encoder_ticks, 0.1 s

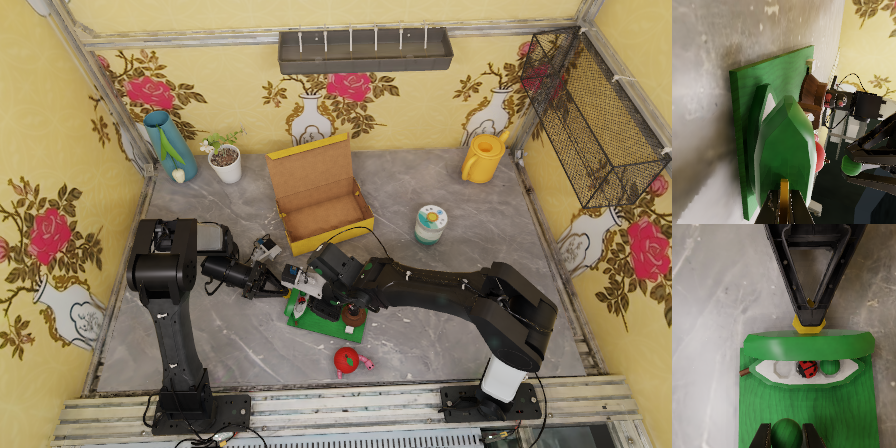R joints 56 101 64 -21 -10 -13, 218 67 84, 15 53 -84, 95 -30 -1, 16. L joints -2 125 66 -66 65 38, 262 143 44, -27 -90 -34, -10 -33 94, 4. Camera -122 11 919, 55 0 -84, -3 -100 -2
2684,3192,2775,1811,1940,1897,16,2022,3474,2802,1298,2791,2479,4

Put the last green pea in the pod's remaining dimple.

2690,3203,2779,1818,1945,1893,11,2022,3474,2802,1298,2791,2479,0
